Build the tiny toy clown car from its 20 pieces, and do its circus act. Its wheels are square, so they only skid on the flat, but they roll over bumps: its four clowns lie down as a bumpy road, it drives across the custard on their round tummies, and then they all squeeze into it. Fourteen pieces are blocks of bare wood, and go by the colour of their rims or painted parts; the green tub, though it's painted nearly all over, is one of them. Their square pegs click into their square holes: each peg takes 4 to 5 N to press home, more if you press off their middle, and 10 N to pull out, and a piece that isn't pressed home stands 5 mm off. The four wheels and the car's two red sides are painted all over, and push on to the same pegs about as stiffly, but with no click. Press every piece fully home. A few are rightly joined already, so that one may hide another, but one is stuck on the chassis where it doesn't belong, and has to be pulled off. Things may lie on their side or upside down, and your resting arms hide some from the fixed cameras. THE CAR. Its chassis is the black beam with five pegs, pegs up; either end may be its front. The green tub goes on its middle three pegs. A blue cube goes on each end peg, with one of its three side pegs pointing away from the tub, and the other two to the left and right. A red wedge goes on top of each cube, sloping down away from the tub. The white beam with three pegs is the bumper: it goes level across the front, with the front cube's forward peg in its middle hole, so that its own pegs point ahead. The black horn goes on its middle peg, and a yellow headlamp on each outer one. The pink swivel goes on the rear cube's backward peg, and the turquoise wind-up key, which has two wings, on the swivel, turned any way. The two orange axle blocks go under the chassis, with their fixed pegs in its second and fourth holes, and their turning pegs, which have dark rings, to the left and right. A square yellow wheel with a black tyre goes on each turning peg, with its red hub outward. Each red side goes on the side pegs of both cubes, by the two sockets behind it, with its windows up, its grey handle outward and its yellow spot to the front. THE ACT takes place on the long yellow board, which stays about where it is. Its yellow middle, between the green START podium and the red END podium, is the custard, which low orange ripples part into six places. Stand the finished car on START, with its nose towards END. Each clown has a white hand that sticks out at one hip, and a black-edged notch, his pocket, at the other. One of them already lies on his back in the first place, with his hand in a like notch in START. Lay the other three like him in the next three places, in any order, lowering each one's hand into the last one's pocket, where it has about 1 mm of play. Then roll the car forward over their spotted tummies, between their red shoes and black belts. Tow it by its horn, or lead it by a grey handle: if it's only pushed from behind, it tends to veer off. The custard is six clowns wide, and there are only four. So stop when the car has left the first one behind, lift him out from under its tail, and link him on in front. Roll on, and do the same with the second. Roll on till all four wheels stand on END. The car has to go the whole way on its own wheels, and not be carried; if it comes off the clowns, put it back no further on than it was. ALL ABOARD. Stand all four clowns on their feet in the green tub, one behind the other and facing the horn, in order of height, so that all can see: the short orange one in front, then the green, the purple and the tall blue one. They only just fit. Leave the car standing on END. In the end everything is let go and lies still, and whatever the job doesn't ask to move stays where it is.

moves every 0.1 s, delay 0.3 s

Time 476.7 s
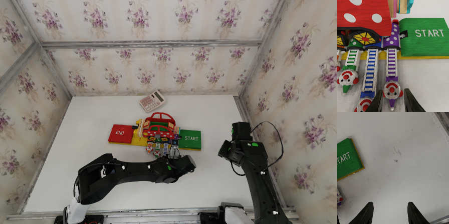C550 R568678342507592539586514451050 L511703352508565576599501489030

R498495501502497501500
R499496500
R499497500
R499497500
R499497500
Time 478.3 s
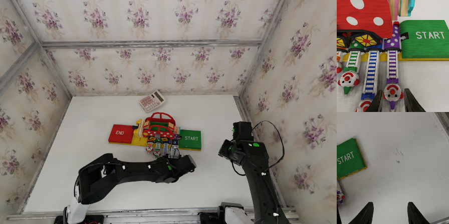C550 R568677342505591541588515455050 L511703353507564577599502489030

L500509513
L500513518
L501513517
L504511513
L507506507499503499500
L508505505499503499500
L507505504499503499500
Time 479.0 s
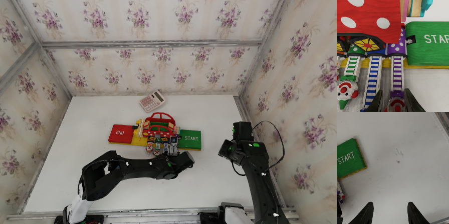C550 R568677342505591541588516455050 L509706359505563577600503492030

L506507504498503499500
L504508503498503499500
L504508503498502499500
L505507504498502499500
L504508502498503499500
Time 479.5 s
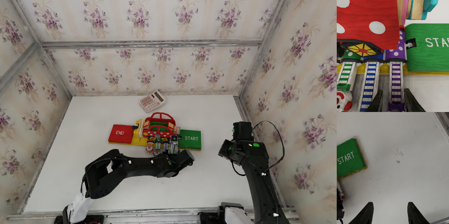C550 R568677342505591541588516455050 L510708362505562578600503491030

L504506500498503500500
L503504498498503499500
L503504497497503500500
L503505497497502500500
L502505496497502500500
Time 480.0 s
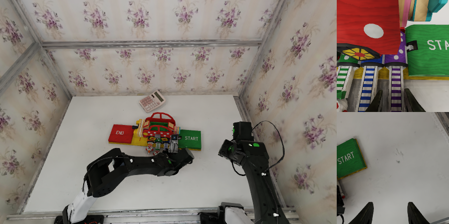C550 R568677342505591541588516455050 L511709364506562578600502491030

L502505497497502500500
L502505496497502500500
L502505496497502500500
L502505496497502500500
L502505496497502500500
L502505496497502500500
L501504497
L500503497
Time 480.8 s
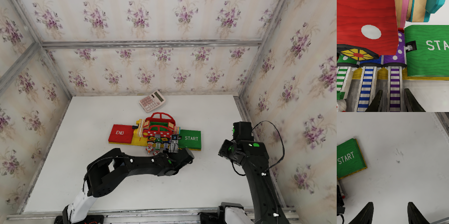C550 R568677342505591541588516455050 L511709364506562578600502491030

L499503498
L499502498
L499502499
L498502499
L499502499
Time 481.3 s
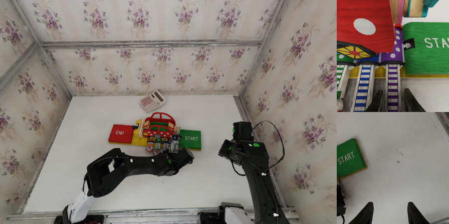C550 R568677342505591541588516455050 L512710363508563577599501490030

L498502499
L498502499
L498501499
L498501499
L498501499
L498501499
L498501499
L499501499500500501470
L499501499500500501470
L499501499500500501479
L499501499500500501479
L499501499500500501479
L500498498
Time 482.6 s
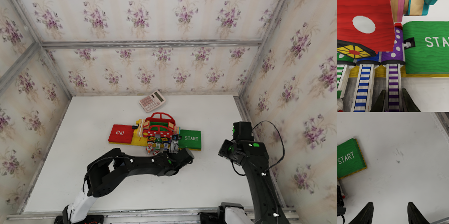C550 R568677342505591541588516455050 L512710363507564577599501489022

L501495497500501500490
L501492497
L502489497
L502486498
L502484498
L501482499
L500479501
L500477501
L501474501
L501475501501500497490
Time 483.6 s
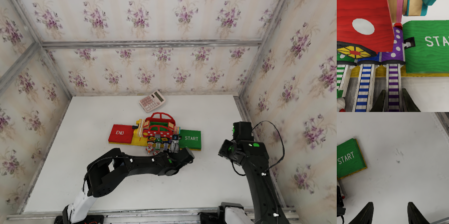C550 R568677342505591541588516455050 L512710363507565576599503489022

L501475501502499497490
L501476501502499497490
L501476501502499497490
L501476501503499496490
L501477501503499496490
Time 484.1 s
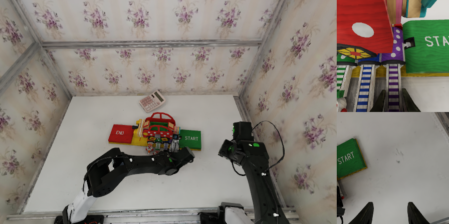C550 R568677342505591541588516455050 L512709363506566575599504489022

L501477501503499496490
L501477501503499496490
L501477501503499496490
L501477501503499496490
L501477501503499496490
L501478501503499496490
L501481501503499497490
L501490501502499498490
hold
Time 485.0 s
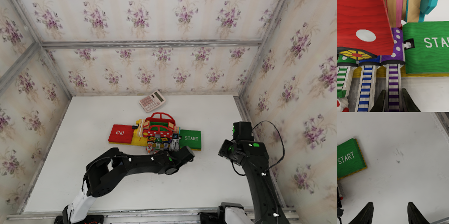C550 R568677342505591541588516455050 L512707363507566575599503489022

L500503500
L501502501
L502502501
L502502501
L502501501
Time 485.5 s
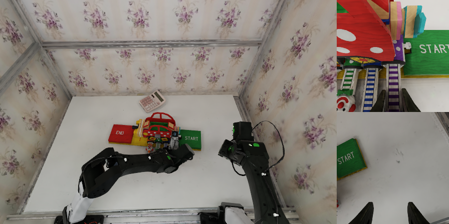C550 R568677342505591541588516455050 L511703363508565576599501489022

L502501501
L502501501
L502502502
L502501502
L502501502
L509501494502502499490
L515501487502504499490
L520501480502506499490
L524502474502507499490
L525501471502508499490
L524501471502507499490
L523501471502507499490
L522501470502507499490
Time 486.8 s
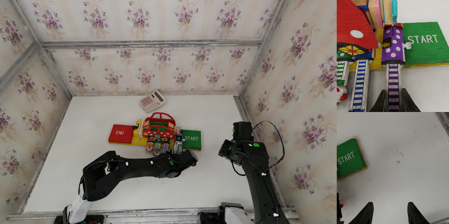C550 R568677342505591541588516455050 L517703356513565575598501482022

L521501469502508499490
L521501469501508499490
L520501469501508499490
L519501468501507499490
L512498467501505499490
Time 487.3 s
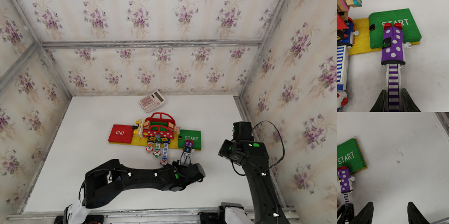C550 R568677342505591541588516455050 L526703342522565573595502470022

L506495467
L494491469
L484489472501497499490
L468491485502494499490
L457498497502492500490
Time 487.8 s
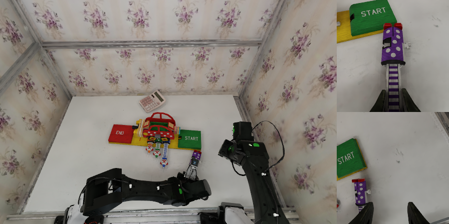C550 R568677342505591541588516455050 L531703326529565570592501460022

L451504505501492501490
L451506510501491501490
L454505512502492500490
L456503512502492499490
L457503512502493499490
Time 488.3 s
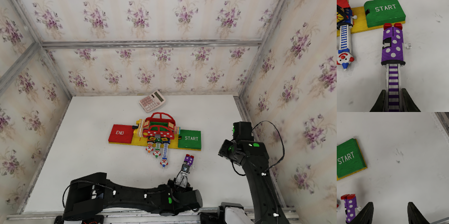C550 R568677342505591541588516455050 L519699321527565571593501464022

L459502512502493499490
L459503512502493499490
L458504511502493499490
L457505511502494499490
L457505511502494499490
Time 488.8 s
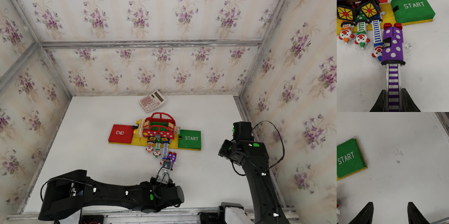C550 R568677342505591541588516455050 L499699325520565573596502472022

L458504511502494499490
L459504510502494500490
L459505511502495501490
L458506512501495501490
L460507516501495502490
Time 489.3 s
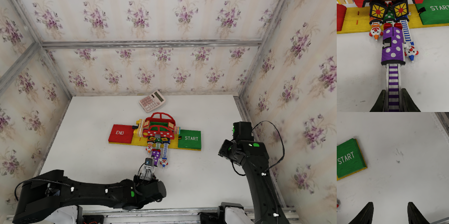C550 R568677342505591541588516455050 L483699328516565575598500480022

L463507520501496502490
L472508526
L479510531500500502490
L492509537
L502509539500504500490
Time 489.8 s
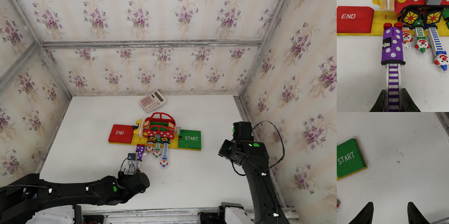C550 R568677342505591541588516455050 L464699336507563577600500491022

L510510541499506501490
L516509541499507500490
L519503532501507498490
L520500529502506497490
L518501527502505497490
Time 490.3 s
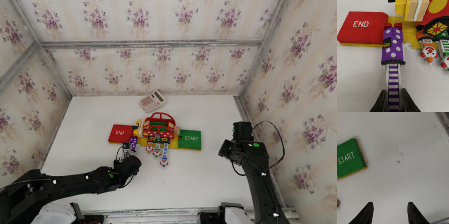C550 R568677342505591541588516455050 L458702349502564576600503494022

L516502528501504498490
L513503522501504498490
L513503518501504498490
L513504516501504498490
L513504516500503498490
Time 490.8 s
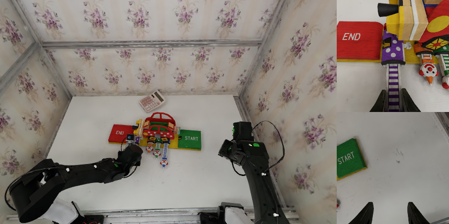C550 R568677342505591541588516455050 L461702359505564577600502492022

L512504516501503498490
L511504513501503498490
L511505512
L513505512
L514504513
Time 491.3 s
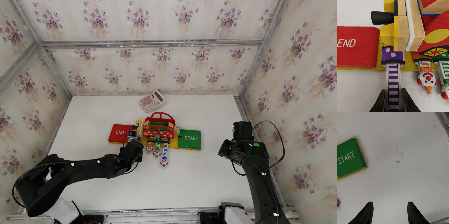C550 R568677342505591541588516455050 L463702363506564577600502491022

L512504511
L510505508
L508505507
L507505506
L507504506
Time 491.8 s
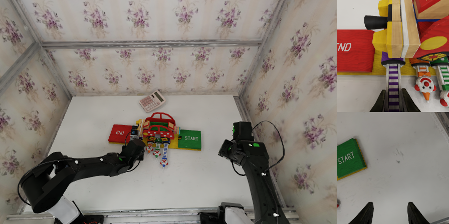C550 R568677342505591541588516455050 L464702365506564577599502490022

L508504506
L508504506
L508504506
L508504506
L507504507
L506504506
L504502504
L504500503
L503500502
L503500502
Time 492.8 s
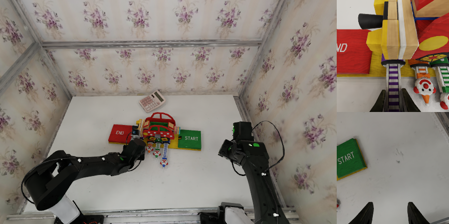C550 R568677342505591541588516455050 L466703366507564577599501489022

L503501502
L503501502
L503501502
L503501502
L502501502
L502501501
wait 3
L503502500
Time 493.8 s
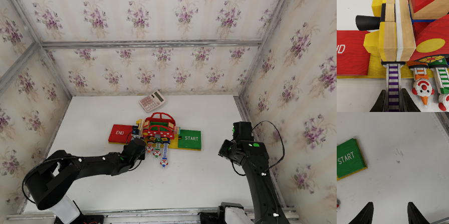C550 R568677342505591541588516455050 L466703367508563577599501489022

L506503499501500499490
L506503499
L506503499
L507503499502500498490
L507503499503500498490
L507504499503499497490
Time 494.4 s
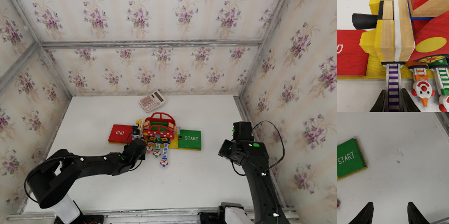C550 R568677342505591541588516455050 L467704367509563577599500488022

L504503498502499498490
L500504497
L499503497
L498503497
L498503496
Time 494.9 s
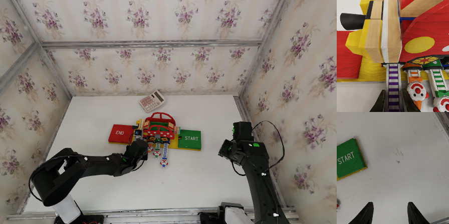C550 R568677342505591541588516455050 L470705368511561578599498487022

L499503496
L498503496
L498503496
L498503496
L498503496
L498503497
L498503496
L498503497
L498503497
L498503497
L498503497
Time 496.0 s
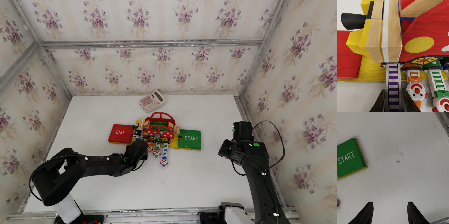C550 R568677342505591541588516455050 L470705368511560579599498488022

L498503497
L498503497
L498503498
L498502499
hold
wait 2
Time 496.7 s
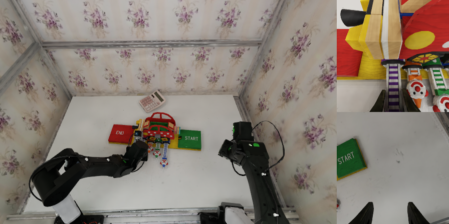C550 R568677342505591541588516455050 L470705367511561579599498488022

L497500501
L496500502
L497502502
L498504501499499501490
L498506501
L498507501498499502490
L498507500
L498507500
L498507500498500502490
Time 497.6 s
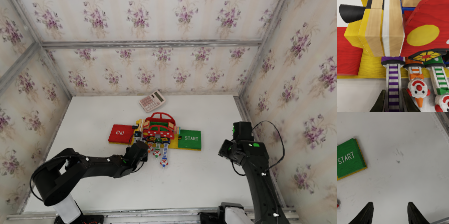C550 R568677342505591541588516455050 L469707367510561578599498488022

L498508500
L498509500498500502490
L497510499497500503490
L497508499498500502490
L498505499
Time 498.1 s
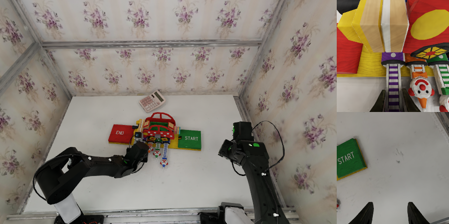C550 R568677342505591541588516455050 L469709366509562578599499488022

L498504499
L498504499
L498504499
L498504499
L498504499
L498504499
L498503499
L498503499
L498503499
L498503499
L498503499
L498503499
L498503499
L498503499
L498503499
L498503499
L498503499
L498503499
L498503499
L498503499
L498503499
L498502499
L498502499
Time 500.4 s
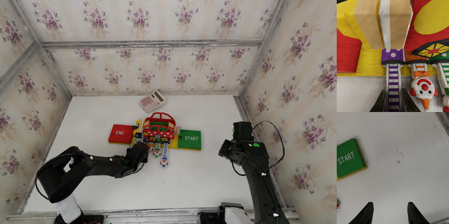C550 R568677342505591541588516455050 L469710366509563577599500488022

L498502499499500501514
L498502499499500501509
L498502499499500501507
L503497500
L505495500
L505495501
L505495500
L505490494
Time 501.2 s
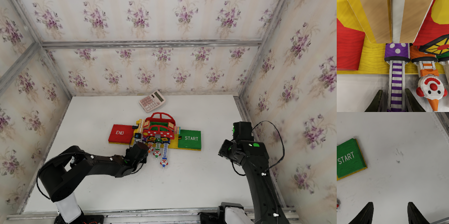C550 R568677342505591541588516455050 L467712366507565576599502489030

L505485487
L504480481
L502475478
L501470476503500498500
L500467476503499498500
L512460482508499497522
L524455490513498496522
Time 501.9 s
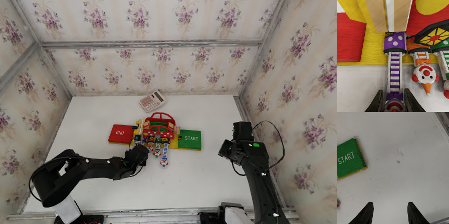C550 R568677342505591541588516455050 L467709360507567574599503487030

L534457503517498495511
L541454515520497493500
L540457521520496492500
L537461521519496492500
L533462519518497492500
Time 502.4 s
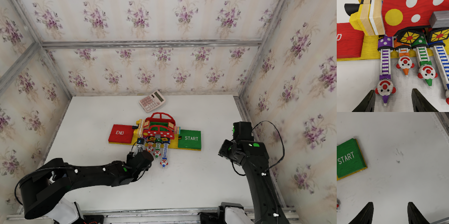C550 R568677342505591541588516455050 L473700354509561578599505485052

L532463516517498492500
L525467512514499492500
L523469511513499492500
L521470510511500493500
L522471510511500493500
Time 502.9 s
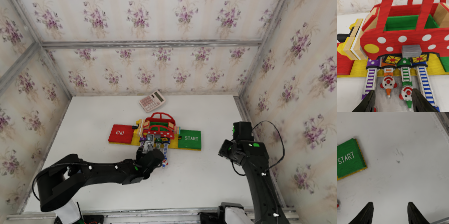C550 R568677342505591541588516455050 L483694360507549587599506489052

L521472508510500493500
L518475509509500493500
L515478510508500493500
L513479511508500493500
L513480510507500493500
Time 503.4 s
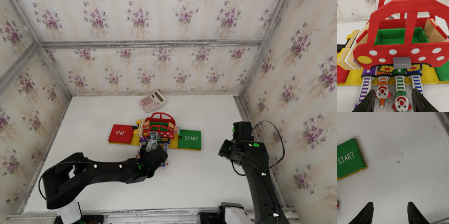C550 R568677342505591541588516455050 L487692363507544590599506489052

L512479509507499493500
L511478508506499493500
L511478506506500493500
L510478505506500493500
L509479505506500493500
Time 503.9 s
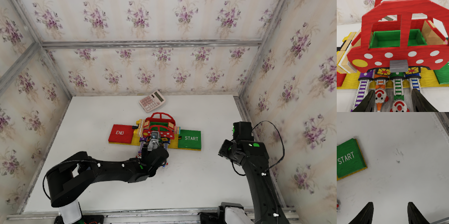C550 R568677342505591541588516455050 L488692364508543590599506489052

L509479505506500493500
L509479505506500493500
L509479504506500493500
L509480504506500493500
L509480504506500493500
L509480504505500494500
